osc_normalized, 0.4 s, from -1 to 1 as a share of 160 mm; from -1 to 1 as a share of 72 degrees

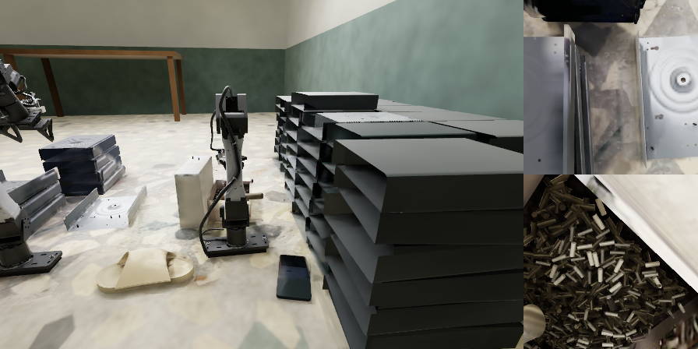R 323 -321 116, -2 -2 -100, 56 -83 1, 19. L 271 347 320, 47 -1 -88, -3 -100 0, 92. Camera -682 -289 514, 92 -14 -36, -15 -99 0

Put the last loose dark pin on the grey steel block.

[-0.005, -0.002, -0.112, -0.018, 0.031, 0.073, 0.57, 0.000, 0.000, 0.000, 0.000, 0.000, 0.000, -1.00]
